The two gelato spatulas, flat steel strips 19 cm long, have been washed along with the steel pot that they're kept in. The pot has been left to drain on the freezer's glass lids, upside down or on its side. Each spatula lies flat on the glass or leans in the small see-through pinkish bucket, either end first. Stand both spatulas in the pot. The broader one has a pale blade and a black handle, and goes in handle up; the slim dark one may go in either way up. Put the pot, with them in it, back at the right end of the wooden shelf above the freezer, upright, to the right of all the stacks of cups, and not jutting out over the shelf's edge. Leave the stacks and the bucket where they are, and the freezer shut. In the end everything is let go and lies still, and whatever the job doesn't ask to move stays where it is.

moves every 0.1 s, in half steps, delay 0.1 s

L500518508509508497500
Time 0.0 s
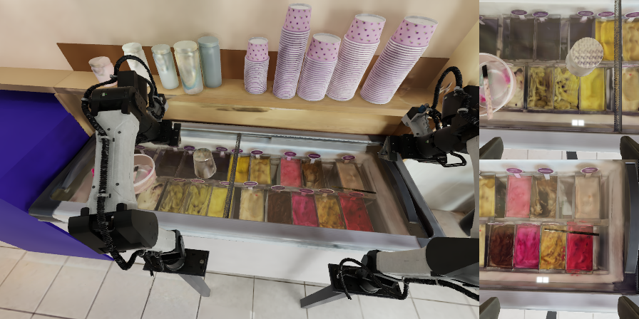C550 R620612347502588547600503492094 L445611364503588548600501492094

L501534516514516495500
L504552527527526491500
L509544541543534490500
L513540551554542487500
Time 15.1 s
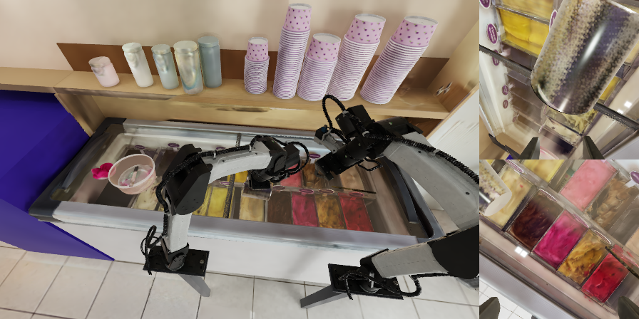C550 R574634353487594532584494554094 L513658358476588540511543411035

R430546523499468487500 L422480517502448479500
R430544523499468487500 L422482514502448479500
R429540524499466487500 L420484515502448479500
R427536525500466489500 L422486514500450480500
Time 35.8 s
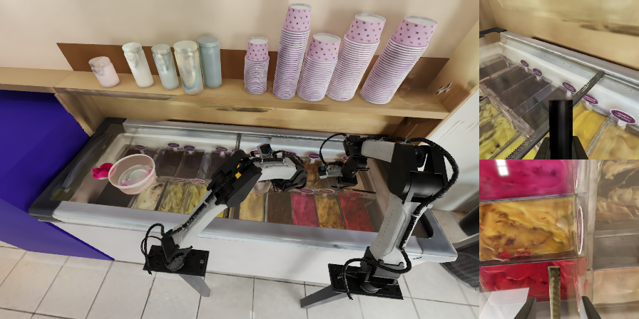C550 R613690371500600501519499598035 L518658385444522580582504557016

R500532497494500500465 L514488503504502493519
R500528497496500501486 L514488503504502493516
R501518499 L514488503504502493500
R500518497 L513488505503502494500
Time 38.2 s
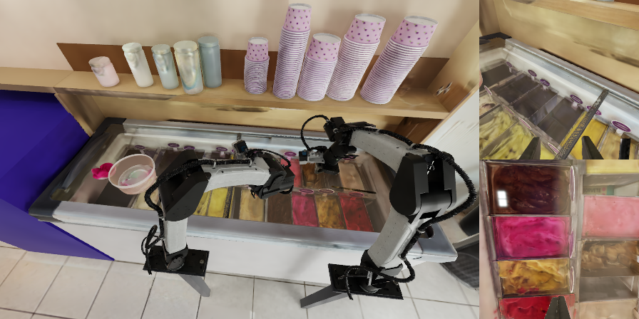C550 R579663370479597510511492599000 L498634367452523585585490551033

R402400470507488548500 L422468488501492499500
R400398468507486551500 L448480492
R400396468507486551500 L466492496
R397394468509484553500 L477498497
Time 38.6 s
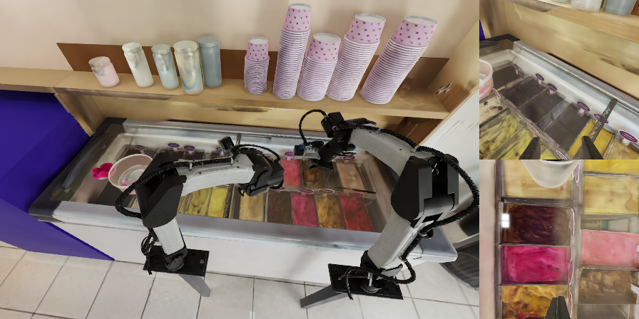C550 R567656369462592510507492599000 L489629365450523583584488553033

R399392470510484554500 L479500498
R397388471513484554500 L479500498
R399384475516484557500 L479498498
R397380479517484558500 L483496497
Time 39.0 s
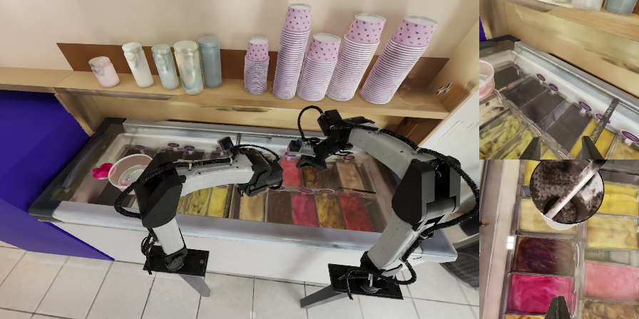C550 R556649366445583507502493600000 L488629365449523583584489554033

R399378481519484560500 L490494498
R399378478519482560500 L496496498
R400378477519482560500
R402378472517480558500
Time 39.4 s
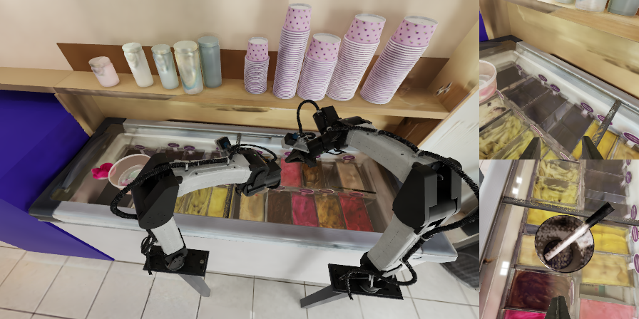C550 R543640366428569508499488599000 L487629365449523583583488554034

R407384470516480557500
R431402469513484546500
R441410468510484543500
R447412468510486540500
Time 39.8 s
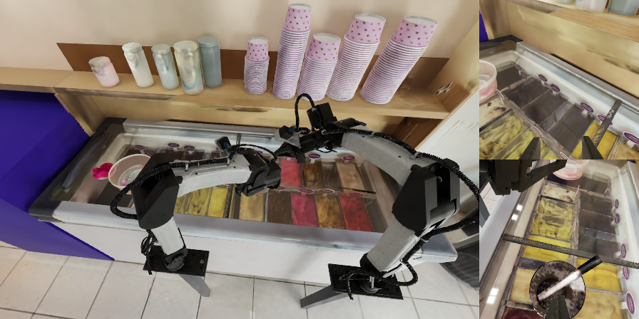C550 R532632366416554507497483598000 L487629365449523583583489554034

R448414466512484538500
R453416465511484534500
R467424465511486529500
R472430465511488526500
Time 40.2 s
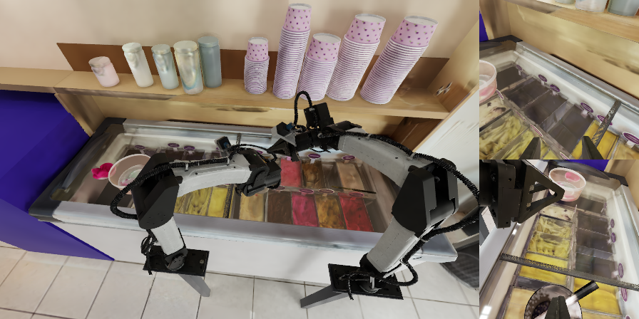C550 R526627366411544505496481598000 L487629365449523583583488554034

R475434466509488524500
R475436463508488523500
R474432461508486523500
R475434460508486523500
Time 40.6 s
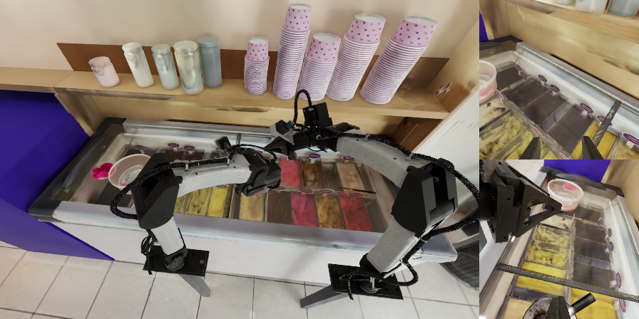C550 R523625367408539505497479598000 L487628365449523583583488554034

R475436460509486521500
R481442463508488520500
R487446463508488517500
R491450464507490516500
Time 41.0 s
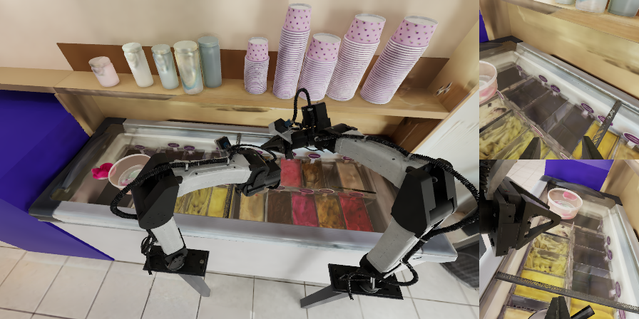C550 R521623366407535504496478598000 L486628365449523583583489554034

R492452463507490513500
R494452462507490513500
R494452462507490513500
R495454466507490510500
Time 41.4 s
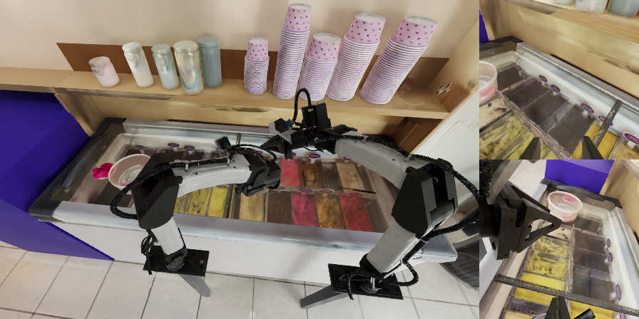C550 R520622365406533503496478597000 L486628365449523583583489554034

R496464479507494507500
R499484490503496503500
hold
R500504503
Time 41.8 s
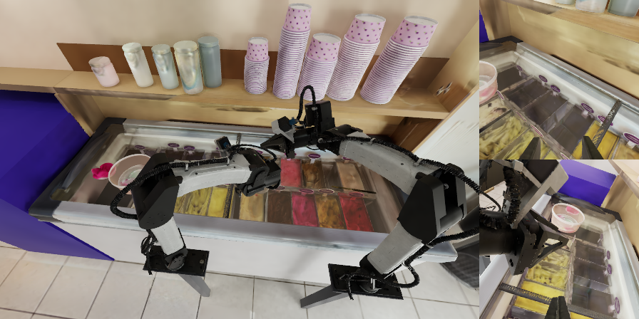C550 R520616361404529501493475596000 L486628365449523583583489554034

R500504503
R500504503
R500504503
R500504503
R500504503
R500504503
R500504503
R500504503
R513510505492510497534
R527516505483518497534
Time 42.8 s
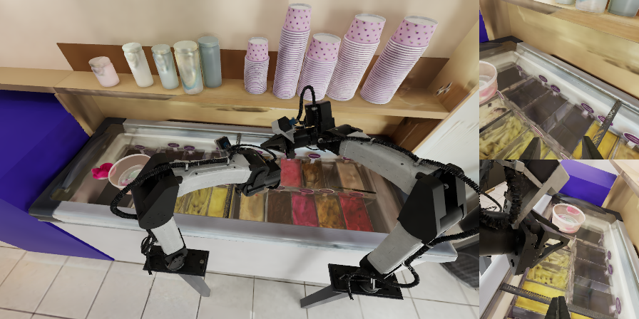C550 R520616361404529500493475597006 L486628365449523583583489554034

R545526507473528495522
R558532505466536494500
R570526513465544495500
R570524516465546495500
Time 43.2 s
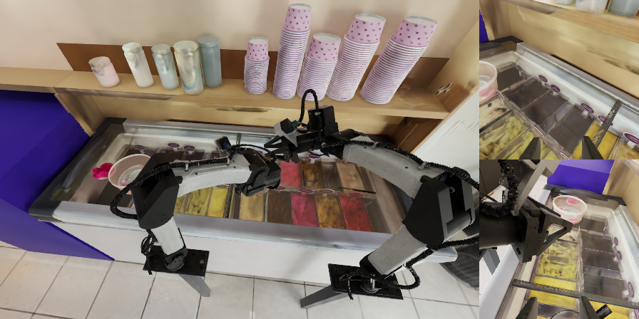C550 R524621360406532505501489599033 L486628365449523583583489554034

R570526516465546495500
R569528517465546495500
R570534516462548495500
R572536511461548494500
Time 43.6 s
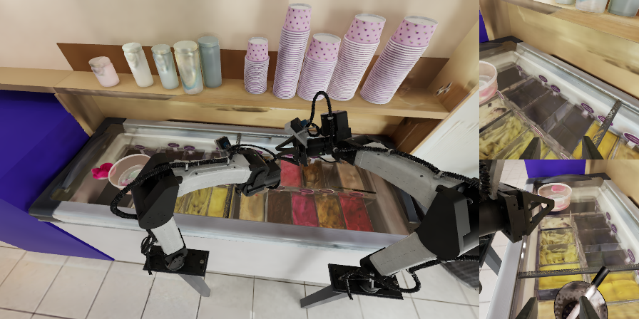C550 R534624362409537517521506598033 L486628365449523583583489554034

R573540510459548492500
R575542509456548492500
R576546504456548492500
R576548502453548492500
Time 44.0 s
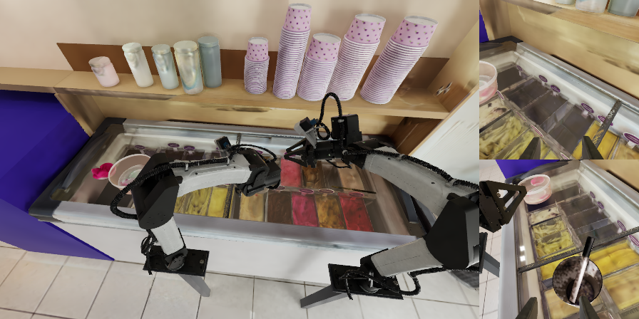C550 R543627363414543528540523589033 L486628365449523583583489554034

R578550500455548493500
R576548502456548492500
R576550499458548493500
R575550497458550493500
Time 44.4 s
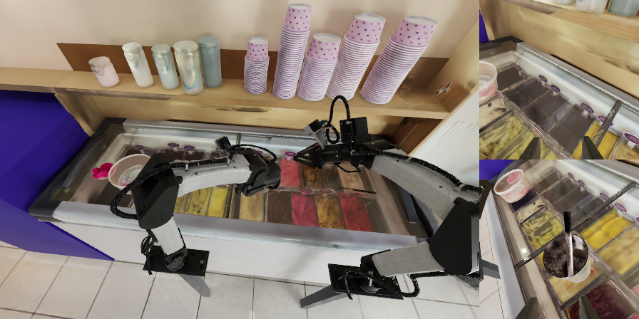C550 R553632365422552535557538573033 L486628365449523583583489554034

R578550495459550495500
R579548496460552496500
R579548496462552498500
R578548495463554499500
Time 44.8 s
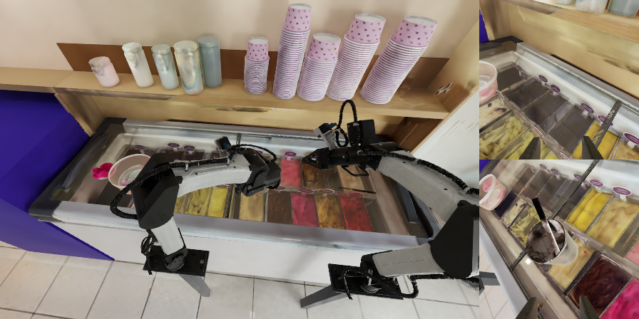C550 R563637365431560540571548551033 L486628365449523583583489554034

R578548495463554499500
R578546495463554499500
R579546496465554498500
R578548495465554498500
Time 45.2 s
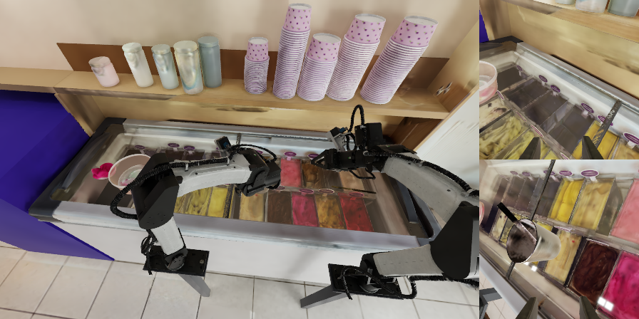C550 R573642366440567545580555524033 L486628365449523583583489554034

R578550492463556499500
R578552492463556499500
R579556490463556499500
R579558490460556499500
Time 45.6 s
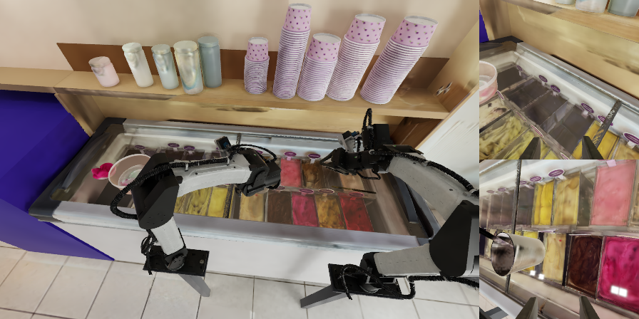C550 R582646367451573548582558497033 L486628365449523583583489554034

R579562490460556499500
R579566490460556499500
R579560493462556498500
R581556495465556498500
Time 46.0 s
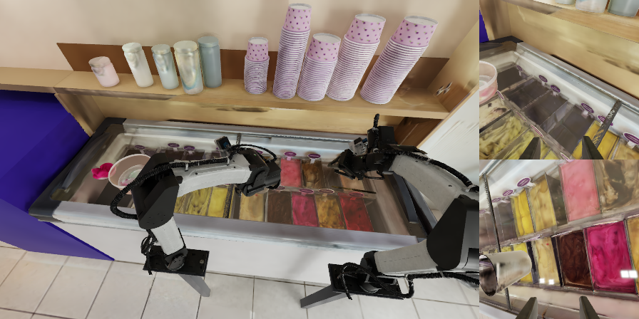C550 R592651366461580546577556468033 L486628365449523583583489554034

R581552495468558498500
R582546499469558497500
R583540500472558497500
R583540500473560495500
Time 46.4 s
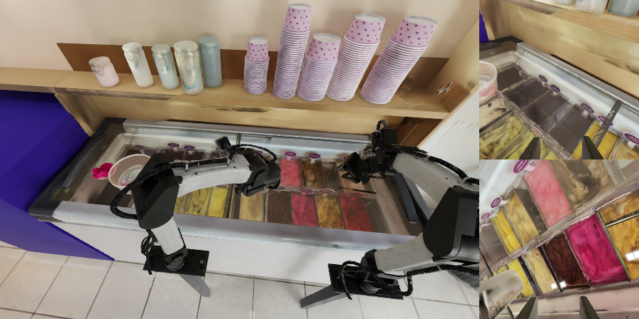C550 R602658366471586542565550443033 L486628365449523583583489554034

R584542498473560495500
R584542495472560494500
R585542496472560494500
R586542495472562494500
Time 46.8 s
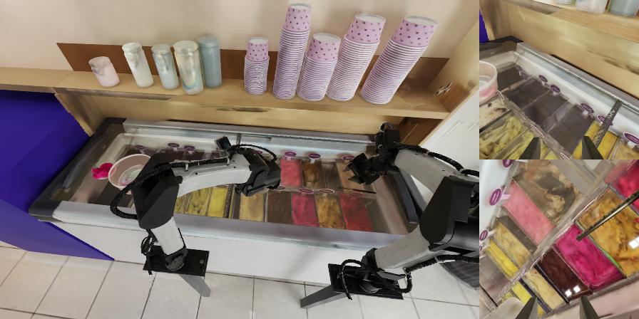C550 R612663367481590538547543423033 L486628365449523583583489554034

R586542492473562492500
R587544489472562494500
R585544488472562494500
R584542486472560494500
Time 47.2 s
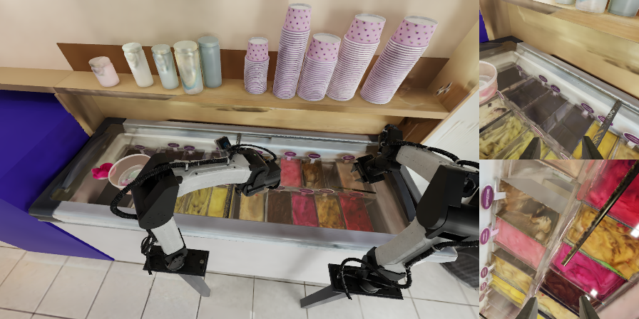C550 R622668368491594533525534409033 L486628365449523583583489554034

R564534483477546494500
R558530480477540494500
R551528478479538492500
R553530480479536492500
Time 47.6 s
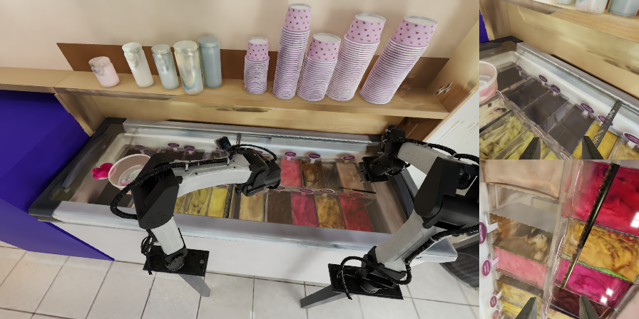C550 R630671369496596527506527404033 L486628365449523583583489554034

R549530478479532492500
R539524477482524495500
R536522477483522494500
R534522475483522494500
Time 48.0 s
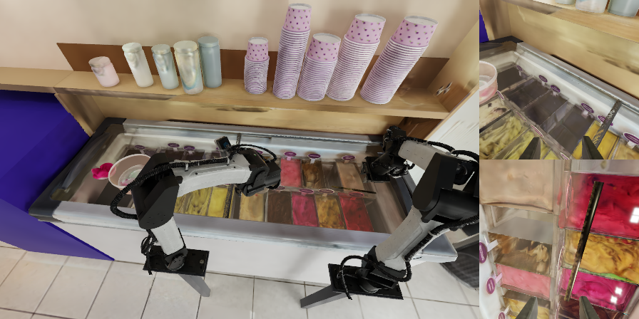C550 R634673369499597523495523403033 L486628365449523583583489554034

R536524477482522495500
R536526477480522494500
R537526475480522494500
R530524474483520494500
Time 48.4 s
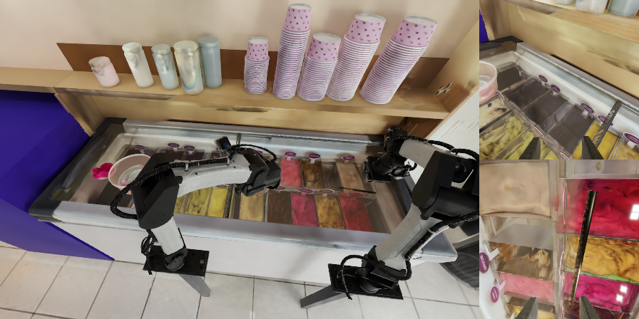C550 R636674369501598521489521403033 L486628365449523583583489554034

R527520474483516494500
R522518474486512494500
R520518475486510494500
R520518475486508494500
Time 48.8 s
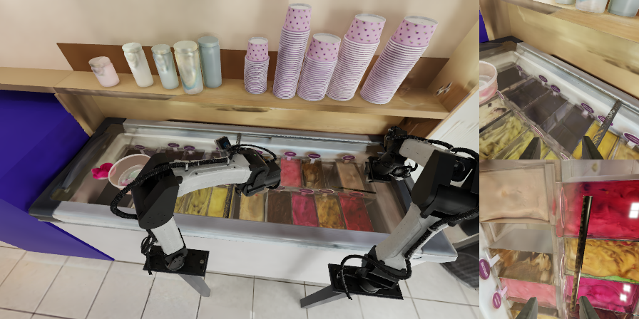C550 R637674369502598519485519403033 L486628365449523583583489554034

R520518475486508494500
R517516478487506495500
R510510485492504497500
R506502492
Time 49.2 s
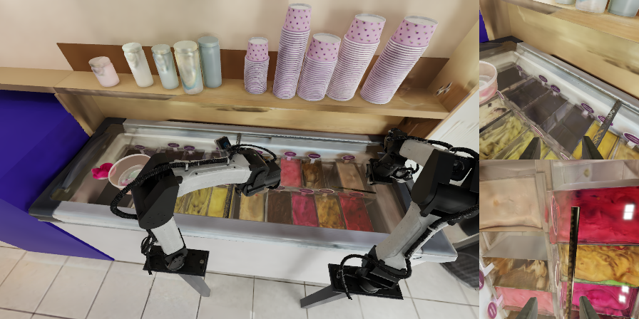C550 R639676367504599514483515403033 L486628365449523583583489554034

R500500497
hold
hold
hold
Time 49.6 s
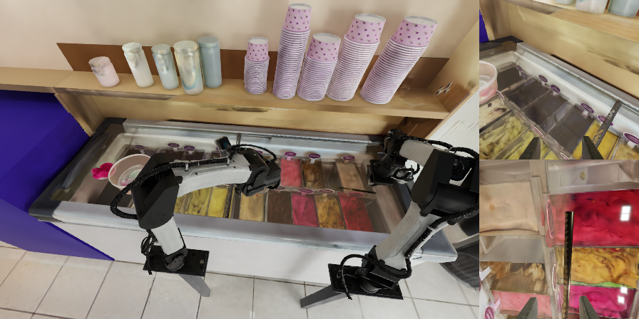C550 R640677366505599513482513403033 L486628365449523583583489554034

R500516500497500503500
R501534499493500504500
R503554497489500505500
R503560497489500505500
R504546502494500503500
R505534509497500503500
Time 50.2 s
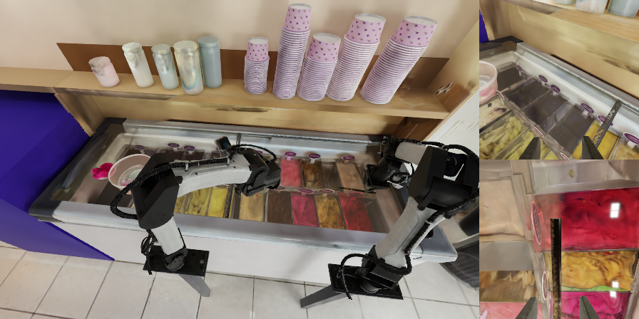C550 R640685364501600504481505402033 L486628365449523583583489554034

R507528513500500500500
R507526513
R505524511501500501500
R505520514501500501500
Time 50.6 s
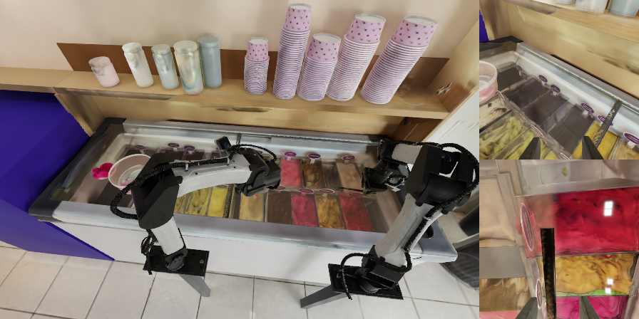C550 R640690363500600501481501402033 L486628365449523583583489554034

R505518514
R504516513
R504516510503498500500
R503514511
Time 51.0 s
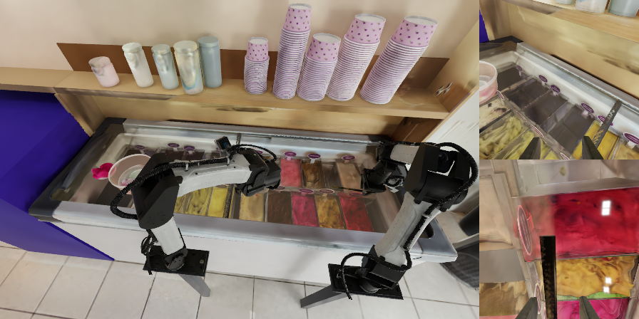C550 R640692363499600499481499402034 L486628365449523583583489554034

R503516511503498500500
R501520510501498501500
R503520509
R501520507
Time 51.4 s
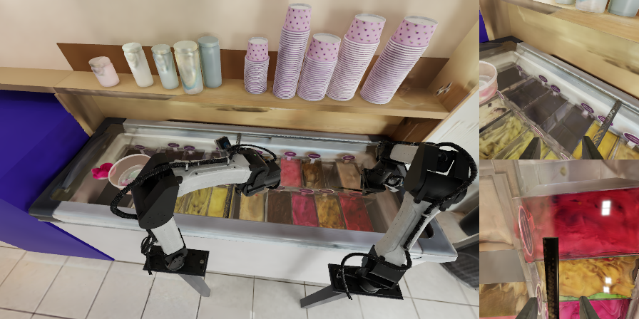C550 R640692364499600499481499402034 L486628365449523583583489554034

R501520504
R501520504
R501520504500498500467
R501518504500500500467
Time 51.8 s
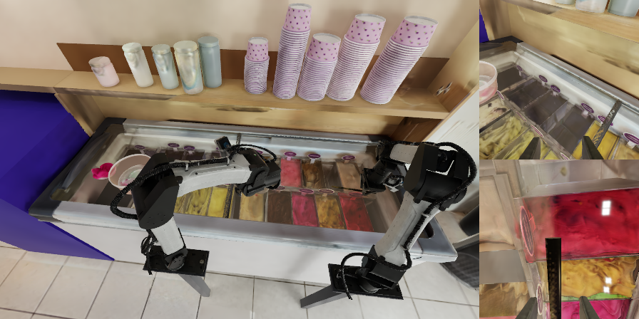C550 R640692364499600499481499402034 L486628365449523583583489554034

R497518494497500503486
R495512491497500503492
R495512491497500503492
R495512491497500503492
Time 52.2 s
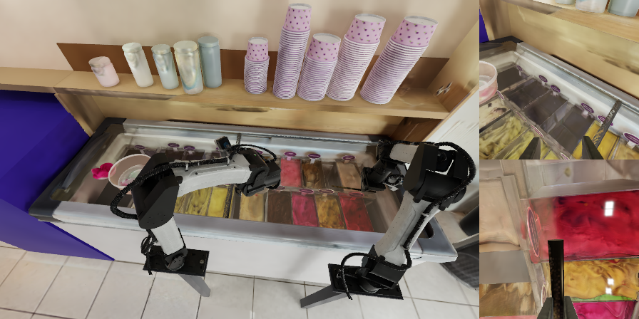C550 R641692366500600501481501402009 L486628365449523583583489554034

R495512491
R495512491
R495512491
R495512491
R495512491
R495512491
R495512491
R495512491
R495512491
R495512491
R495512491
R495512491
R495512491
R495492491500500500492
R495472491504500499492
R489446491511494497492
R482422493516490496492
R463404494524476496492
R448390503530464496492
R432392504533454499492
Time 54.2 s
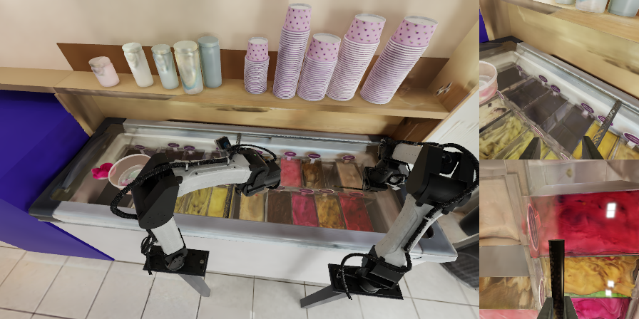C550 R640687364501600504485504401009 L486628365449523583583489554034

R418402510534446501492
R412408509534442504492
R412408509537442504492
R415406512538442502492
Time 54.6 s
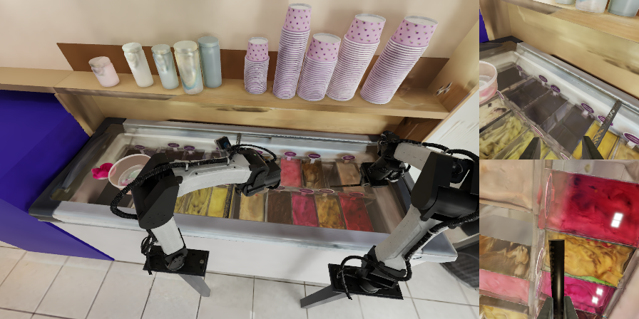C550 R631676364500599515507515401009 L486628365449523583583489554034

R413406511540442504492
R413406511540442504492
R412406509538440505492
R411406508538440505492
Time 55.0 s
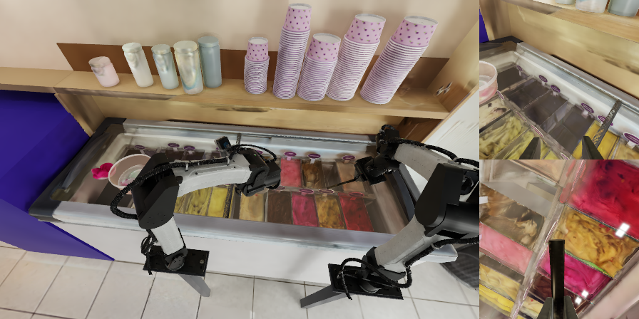C550 R621667365494596526531527409009 L486628365449523583583489554034

R408408505538440505492
R407410501540440504492
R405412497540440504492
R407416495540442504492
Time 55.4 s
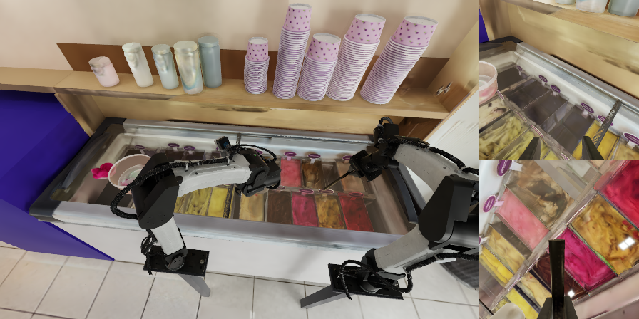C550 R610658366486592536553538424009 L486628365449523583583489554034

R408418497541442502492
R411422497544442502492
R410422498547442502492
R411420502549442502492
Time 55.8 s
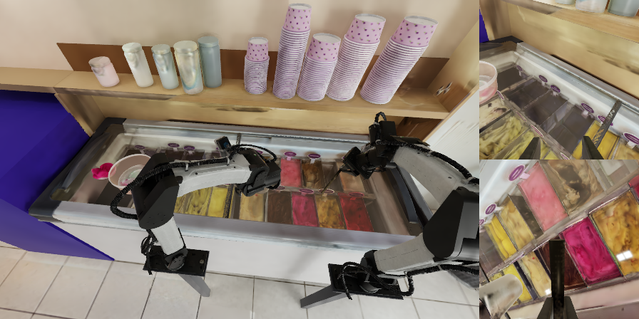C550 R600652366477588541570545444009 L486628365449523583583489554034

R411418505552442503492
R411418505552442503492
R409418504555442503492
R409414504555442503492
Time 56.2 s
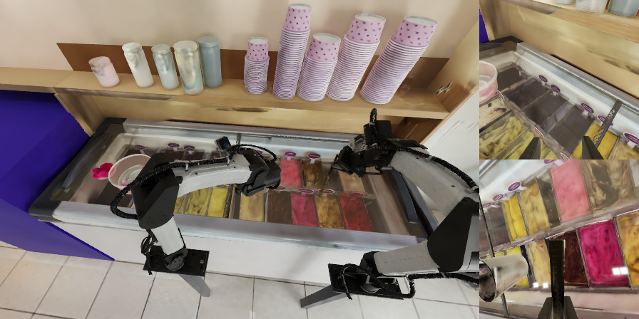C550 R590647366467582546581550469009 L486628365449523583583489554034

R408412502556442504492
R409410501556442504492
R410410498558440505492
R411410497558440505492
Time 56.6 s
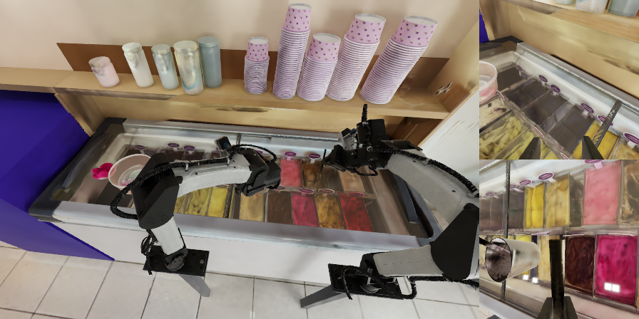C550 R579642367457576549586551497009 L486628365449523583583489554034

R410410495561440506492
R408412494561442506492
R407412492562442507492
R410414492563444508492
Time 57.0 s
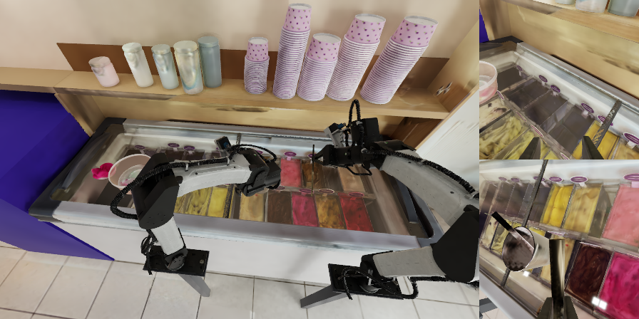C550 R569638367446569549584548525009 L486628365449523583583489554034

R411416491563444508492
R411420491565444510492
R410422490565446510492
R411428488566446511492
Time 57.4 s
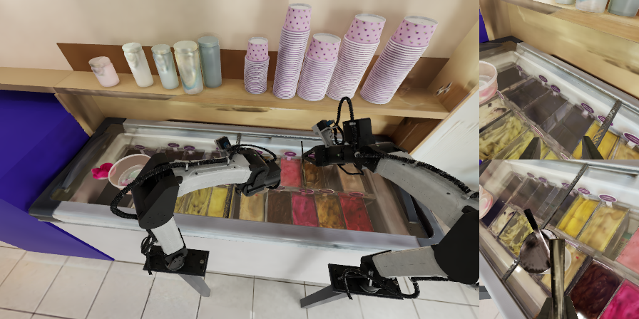C550 R558634368436560548576540552009 L486628365449523583583489554034

R411434488566446511492
R413436490565446513492
R413436490565446513492
R413432487566446511492
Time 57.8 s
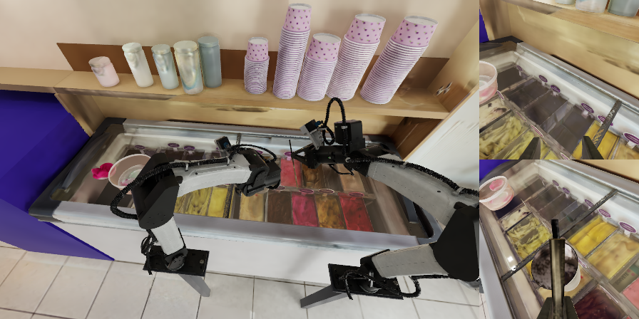C550 R548633368426550544562528573009 L486628365449523583583489554034

R413432484566446511492
R414430480568446513492
R417428480566446514492
R435424479556456515492
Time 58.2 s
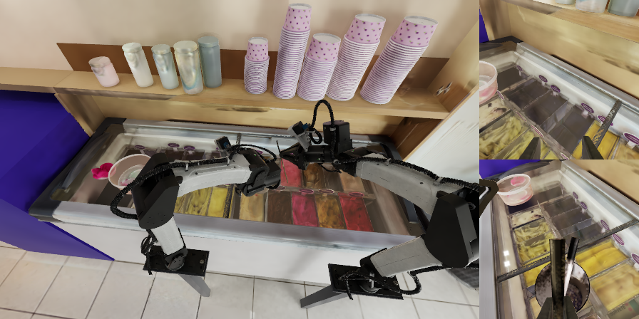C550 R538633368417542537546512588009 L486628365449523583583489554034

R441420479553460515492
R445412480552462517492
R444412482551464515492
R447412482548466515492
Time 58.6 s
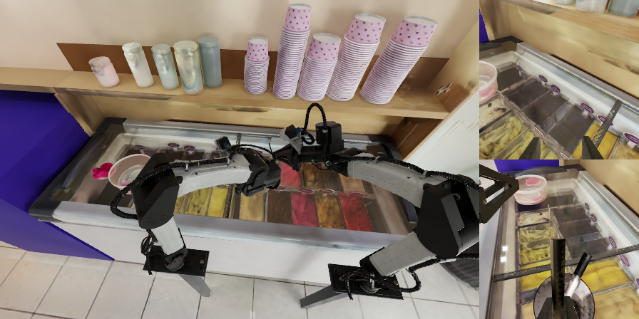C550 R532633368413538530533501594009 L486628365449523583583489554034

R454414481545468515492
R458416479542470515492
R459418481541472516492
R459420478538472516492
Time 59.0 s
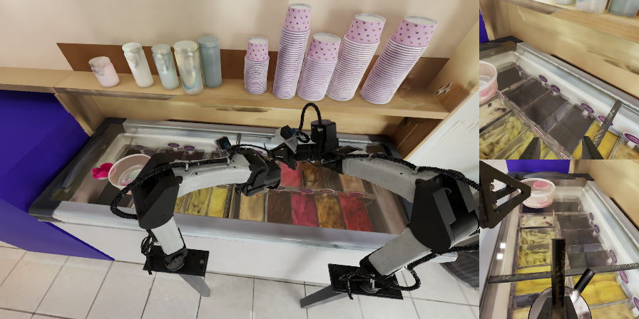C550 R527632368410535526525492596009 L486628365449523583583489554034

R461420479538472516492
R468420478532476516492
R472422477529480516492
R476424475527482516492
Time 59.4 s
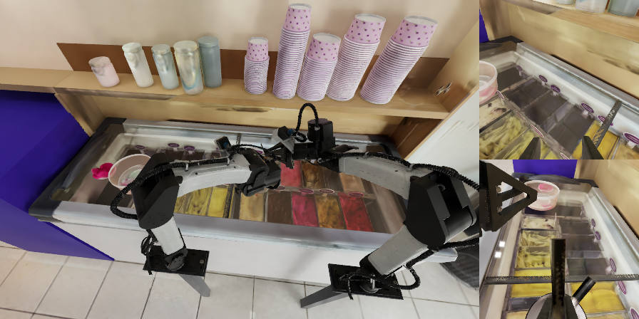C550 R525632368409534523520487597009 L486628365449523583583489554034

R478424477527482516492
R479424478525484515492
R479426478524484516492
R482432481522486515492
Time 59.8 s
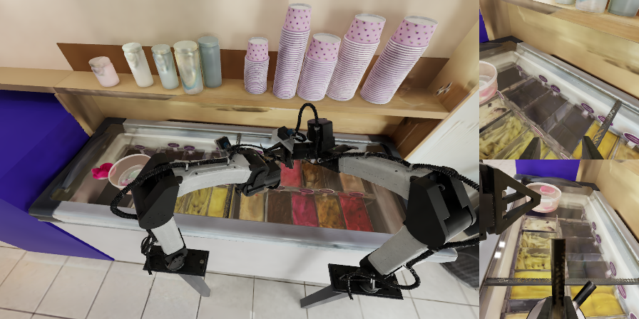C550 R524630367408532522518485597009 L486628365449523583583489554034

R490442484518490513492
R497456489513494507492
R502468493510498504492
R503480497
